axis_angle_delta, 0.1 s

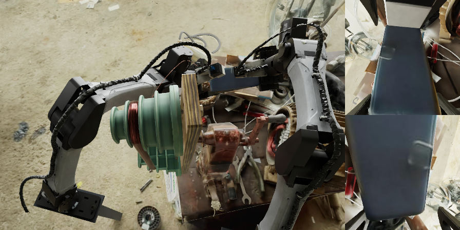R 527 -215 179, 42 20 -88, 81 34 47, 92. L 477 -75 149, 45 -77 -45, -89 -33 -32, 87. Camera -10 -48 790, 45 11 -89, 24 -97 0

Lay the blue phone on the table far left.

right position: -0.1 0.0 -0.3; rotation: -0.19 0.57 0.80 0.6; gripper: 9.3
left position: 0.1 0.0 0.8; rotation: -0.66 -0.74 -0.14 1.5; gripper: 4.6
